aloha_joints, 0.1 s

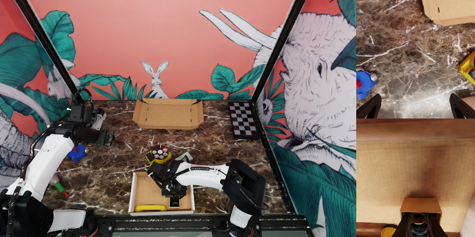R joints 65 97 59 -50 4 64, 135 -46 31, 6 1 -100, 1 -100 -1, 21. L joints -4 76 71 -54 2 5, 329 271 193, 49 -8 -87, -17 -99 -1, 95. Camera -126 -58 870, 64 -1 -77, -1 -100 0
[-0.073, 1.335, 1.236, -0.940, 0.040, 0.083, 0.99, 1.128, 1.685, 1.034, -0.878, 0.062, 1.120, 0.22]

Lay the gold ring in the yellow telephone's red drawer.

[-0.073, 1.335, 1.236, -0.940, 0.040, 0.083, 1.00, 1.127, 1.671, 1.049, -0.905, 0.062, 1.119, 0.15]
